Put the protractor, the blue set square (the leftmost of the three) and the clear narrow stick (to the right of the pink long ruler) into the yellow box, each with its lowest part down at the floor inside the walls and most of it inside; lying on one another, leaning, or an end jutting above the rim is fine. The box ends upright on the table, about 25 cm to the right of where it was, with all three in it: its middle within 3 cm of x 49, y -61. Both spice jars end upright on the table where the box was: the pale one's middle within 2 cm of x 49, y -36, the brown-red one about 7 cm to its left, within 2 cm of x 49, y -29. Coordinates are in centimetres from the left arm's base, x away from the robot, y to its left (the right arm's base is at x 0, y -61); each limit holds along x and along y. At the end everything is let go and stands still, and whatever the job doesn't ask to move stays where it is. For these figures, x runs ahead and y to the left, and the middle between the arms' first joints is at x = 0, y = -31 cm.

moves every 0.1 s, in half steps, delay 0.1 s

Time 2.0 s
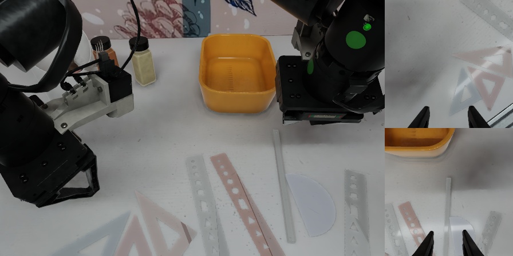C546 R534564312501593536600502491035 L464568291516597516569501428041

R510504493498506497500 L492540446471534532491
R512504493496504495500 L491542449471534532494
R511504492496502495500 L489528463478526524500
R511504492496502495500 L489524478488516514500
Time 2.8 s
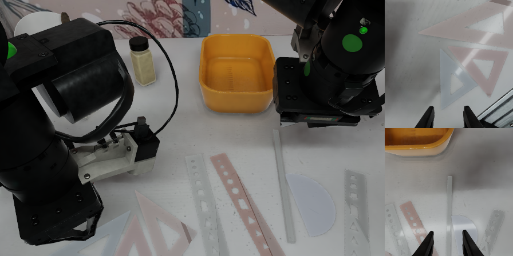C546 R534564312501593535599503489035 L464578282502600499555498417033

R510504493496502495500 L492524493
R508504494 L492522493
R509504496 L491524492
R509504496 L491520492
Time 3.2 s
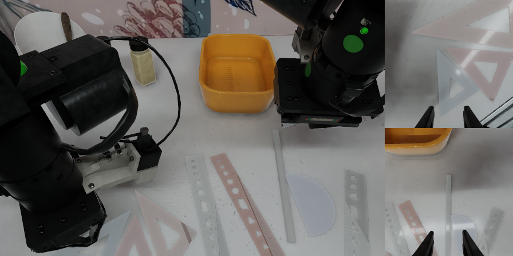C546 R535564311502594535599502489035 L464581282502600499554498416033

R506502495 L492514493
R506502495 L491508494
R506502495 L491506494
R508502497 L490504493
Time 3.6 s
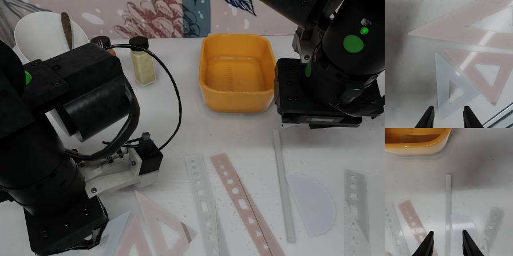C546 R535564311502594535599502488035 L464583282502600499554498416033

R508502497 L488504491496500505500
R508502497 L488506491496500505500
R506502495 L488504491496500505500
R506502495 L488504491496500505500
R506502495 L488504491496500505500
R508502497 L488504491496500505500
R508502497 L488504491496500505500
R506502498 L488504491496500505500
R506502498 L488504491496500505500
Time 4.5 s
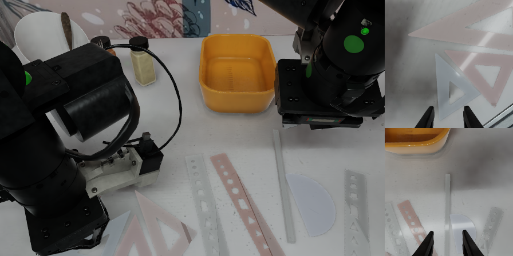C546 R535564311502594534599502488035 L464583282502600499554498416033

R504502499 L488504491496500505500
R504502499 L491502494
R504502499 L493502498
R504502499 L495500496
R504502499 L495500496
R503502498 L495500496
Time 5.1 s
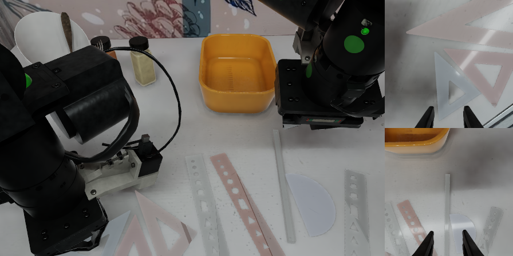C546 R535564311503594534599502488035 L464583281502600499554498416033

L495500496
L495500496
L493500498
L493500498
L495500496
L495500496
R501526504503500498500 L493518510504502499500
R499552506506500498500 L490536523508500497500
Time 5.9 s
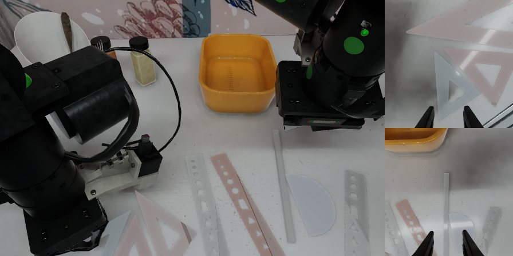C546 R535564311503594534599501488035 L463584281501600498554498416033

R498578507509502498500 L491534522506500495500
R494586512510502500500 L501518522506502495500
R486566518515502503500 L511502517506504495500
R479552521518500507500 L508498511505504496500
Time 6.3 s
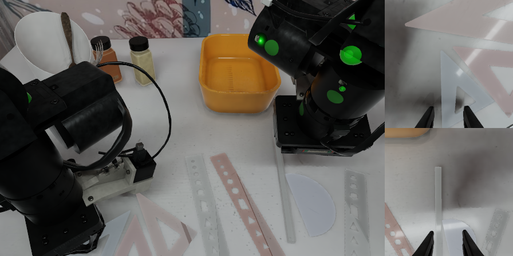C546 R538577309508594533599496487035 L461588283502600500555499416033

R479540521518500507500 L503500508
R482536519515500506500 L502500506
R485524517512500506500 L501500504
R487520513509500506500 L501500504
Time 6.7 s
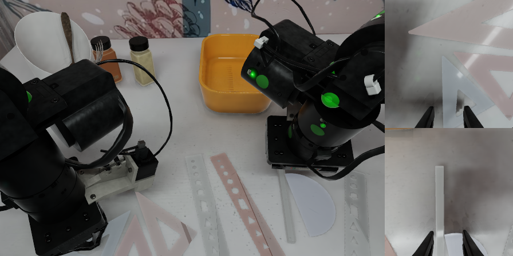C546 R537585311507593537599498486035 L462588283503600501554499416033

R487516510508500504500
R490520507507500502500
R492516503
R492514503
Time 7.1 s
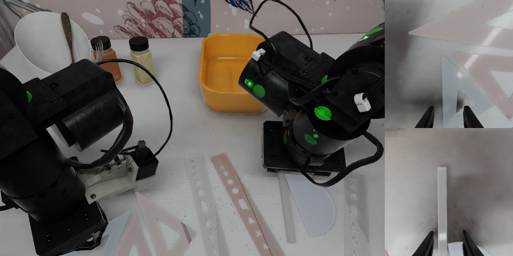C546 R536588312506592539599499486035 L462588283503600501554499416033

R492514503
R494518502
R496520501
R497516500
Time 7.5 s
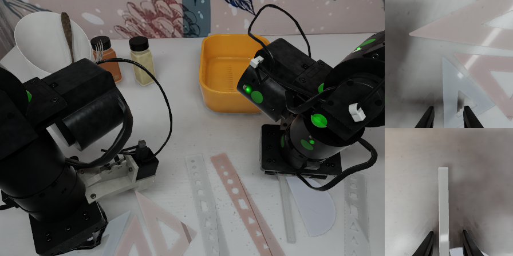C546 R535589313506591540599500485035 L462588284503600501553499416033

R499516496
R500516493
R500516490
R500516490
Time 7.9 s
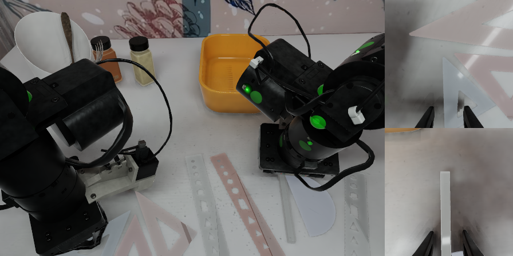C546 R535589313506591542599501485035 L462588284503600501553499415033

R500516490
R500516490
R500516490
R500516490
R500516490
R500516490
R500516490
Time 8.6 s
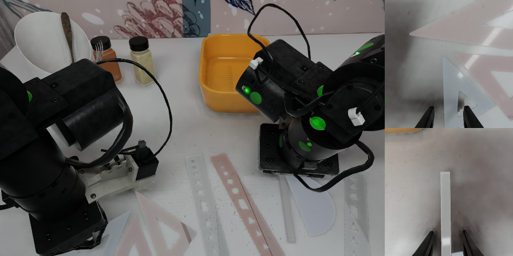C546 R535589314506590543599501485035 L462588284503600501553499415033

R500516490494498499500 L499504498497500502500
R500516490494498499500 L496510495496500505500
R500516490494498499500 L495514494495500506500
R500516490 L495514494495500506500
R500516490494498499500 L496510495495500504500
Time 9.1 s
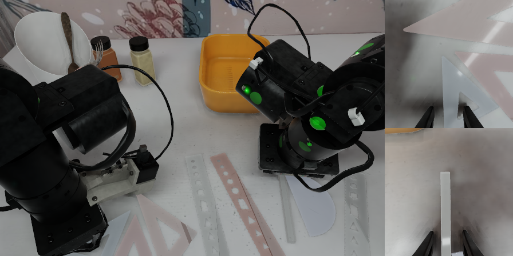C546 R535589314506590543599501485035 L461590283501600499553499416033

R500516490 L497510492494500505500
R500516490494498499500 L496512491494500505500
R500516490 L496514491494500505483
R500516490494498499500 L494514492494500505483
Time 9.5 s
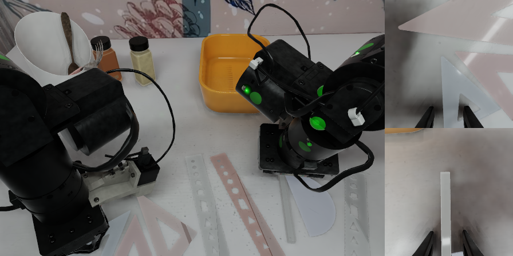C546 R535589314506590543599501485035 L461590283499600497554498416029

R500516490494498499465 L494514489494500505475
R500516490494498499465 L493514488494500505482
R499516488494498502486 L493514488494500505483
R496516488494496502491 L493514488494500505483
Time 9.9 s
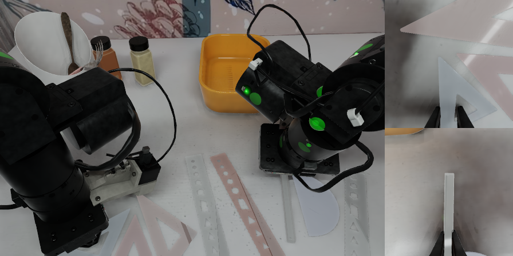C546 R536589314507590543599499485010 L461590283499600497554499416018

R496516488492496503491 L493514488494500505490
R496516488494496502491 L493514488494500505490
R496516488494498502491 L493514488494500505490
R496516488494498502491 L493514488494500505490
R496516488494496502491 L493514488494500505490
R496516488492496503491 L493514488495500504490
R496516488492496503491 L493514488495500504490
R496516488492496503491 L493514488495500504490
R497516487494498502491 L493514488495500504490
R497516487494498502491 L493514488495500504490
R496484485494498502491 L493482488495500504490
R497456482494496502491 L494452489495500504490
R494414479492496503491 L513418513499498498490
R492372483495496504491 L531390537505498494490
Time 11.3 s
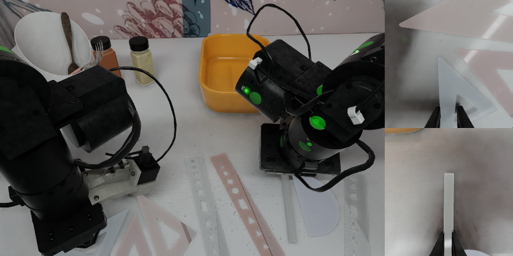C546 R536588313508591541599498485010 L461588283497600496554498416018

R489358498506502508491 L543402553508496491490
R497368502510506507491 L542430551507496492490
R508390497511508504491 L538456547504496495490
R511406502511510502491 L540468550502496493490
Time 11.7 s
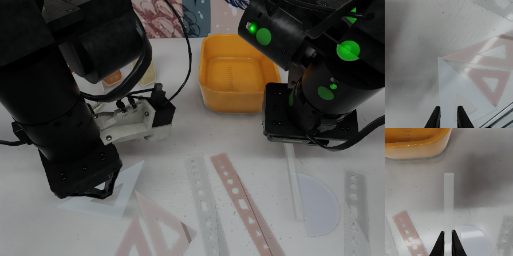C546 R533570313504590542599503485010 L469573293504600503555501416018

R509406508515510503491 L546464558506494491490
R507406515519512505491 L553462566509494488490
R507424512516508505491 L538472544507496492490
R506442508514506505491 L538476544506496491490
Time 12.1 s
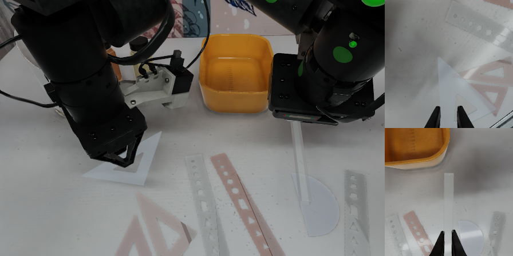C546 R534561314505589545598504480010 L476569303506600507556502417018

R506458505511504504491 L542478548507494490490
R505462504510502503491 L555472566510494487490
R503462508511502504491 L561472574513492485490
R502462509512502503491 L564474577515492483490
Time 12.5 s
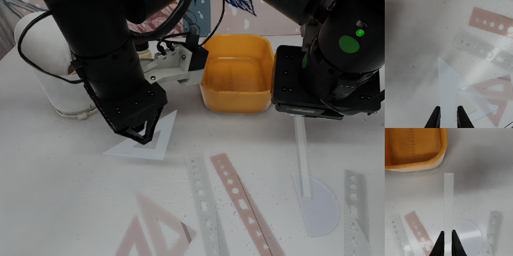C546 R534560314506589545598503479010 L483566312510599511557504418018

R502462509514502505491 L565476579514492482490
R502462509512502506491 L566478580514492482490
R499462508512500506491 L566478580514492482490
R499462508512500506491 L568478579515492481490
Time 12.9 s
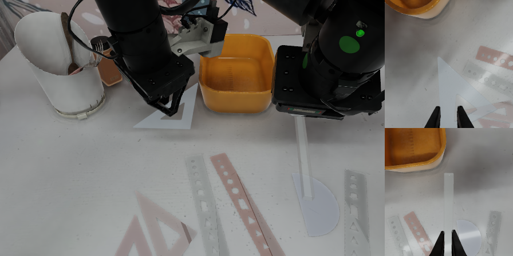C546 R535560314507589545598503479010 L490564323515597517560505420018

R499462508512500506491 L569476578515492481490
R499462508512500506491 L569476581515492481490
R499462508512500506491 L570476582515494481490
R499466508511502504491 L569476581515494481490
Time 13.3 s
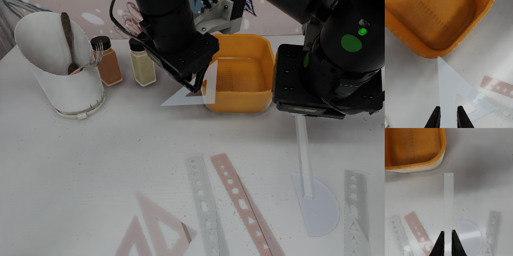C546 R535559314506589546598504479010 L500562334520595524562507422018

R499476506507502502491 L569476581515494481490
R500488503 L569476581515492481490
L551480557511494484490
L548482556511494484490
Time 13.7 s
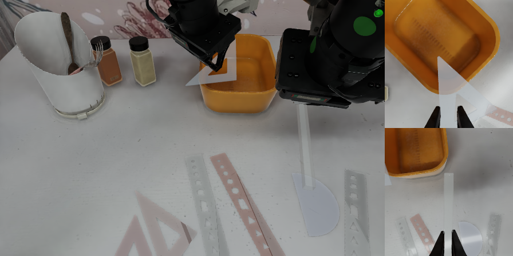C546 R535555315505587549597507479010 L509560346526591531564508424018

L552484561512494483490
L564482577514494482490
L561510574509494486490
L555534566504494489490
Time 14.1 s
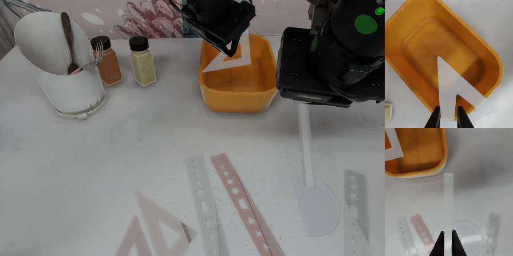C546 R535555315505587549597507478010 L516559356530588537566509425018

L540544545501494494490
L527560529496496498490
L519568518493498500490
L518558514494498499490
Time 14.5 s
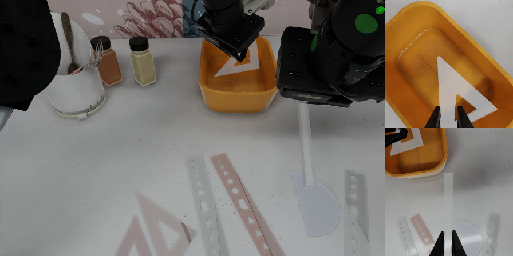C546 R535555315505587549597507478010 L522568363530588537567508426018

L517560512494498499490
L515560513
L517556515
L515554513502498493490
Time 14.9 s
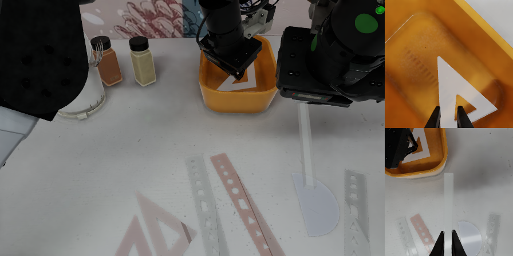C546 R535555315505587549597507478010 L522579363527590533567507426018

L513544510501498494514
L512528509501498494512
L513514507501498494510
L512508506501498494500
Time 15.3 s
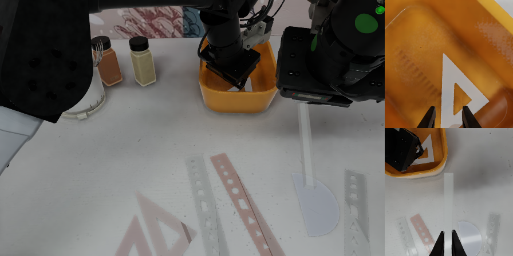C546 R535555315505587549597507478010 L522584364527590534567507426030

L509508506
L509508506
L508478501502498493500
L507448500506498491500
L507446500506498491500
L503418498509498488500
L501388494510498487500
L498366494513498485500
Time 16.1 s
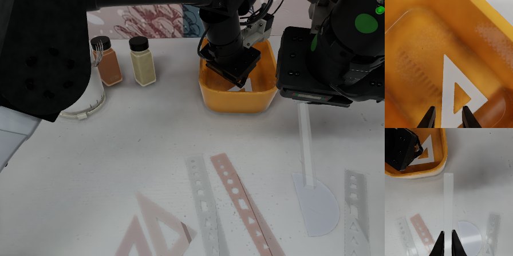C546 R535555315505587549597507478010 L522582364528590534567507426030

L484360499513496485500
L470368503513494485500
L455382504511492484500
L438410507507488487512
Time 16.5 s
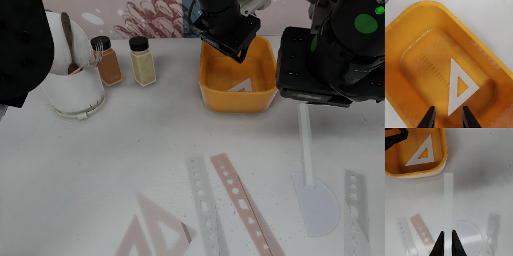C546 R535555315505587549597507478010 L519566364531586540569508428030

L428430507503488488512
L426444511500486487507
L425450514502486486508
L427450516503486485508
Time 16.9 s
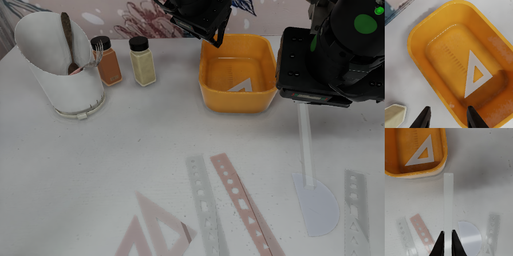C546 R535555315505587549597506478010 L506559366529586541575507434042

L427448513505486484505
L431442518509486483509
L432440519509488483508
L431440522509488483505
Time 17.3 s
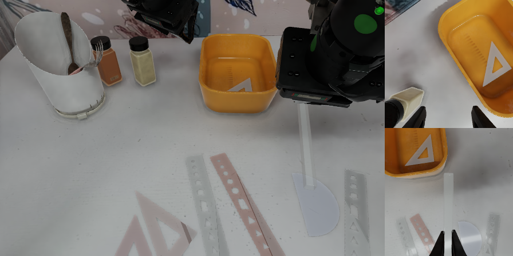C546 R535555315505587549597506478010 L491557369527587542581503441054

L431454522511490484507
L435468517509492486507
L447474513509494488500
L464472512509498488500
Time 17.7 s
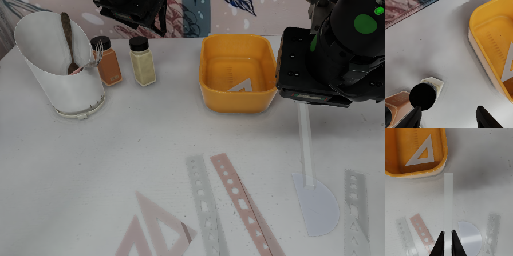C546 R535555315505587549597506478010 L476556372526586544586500449062

L480474510512502489500
L490478507513504490500
L495480506514506492500
L500476510514506492500
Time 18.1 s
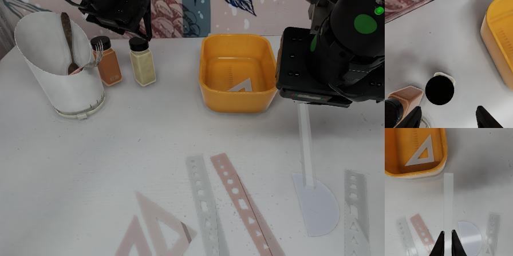C546 R535555315505587549597506478010 L470559373526586544587498451062

L500472510514506492500
L501470512514506492500
L500474510512504493500
L499474508512504493500
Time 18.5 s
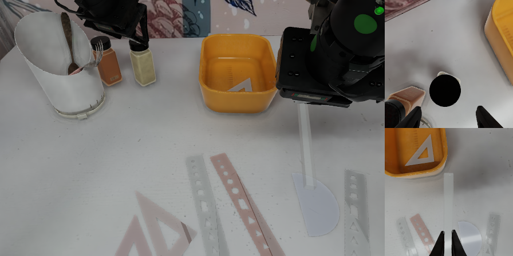C546 R535555315505587549597506478010 L468561373527586544587498451062

L502474506512504493500
L506470505512504493500
L509464506512506493500
L512458506512506493500
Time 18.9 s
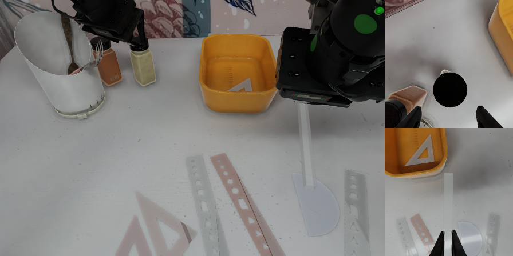C546 R535555315505587549597506478010 L467563373527586544587498451062

L512458506512504493500
L510458507512504493500
L510460507512504493500
L510460507512504493500
L510458507512504493500
L510458507512504493500
L510458507512504493500
L510460507512504493500
L510460507512504493500
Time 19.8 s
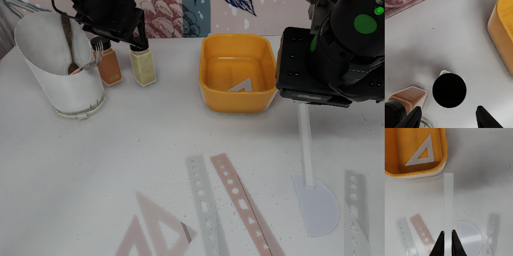C546 R535555315505587549597506478010 L467563374527585544587498450062

L509462506511502494500
L508468504509502496500
L508472504509502496500
L508474504509502496500
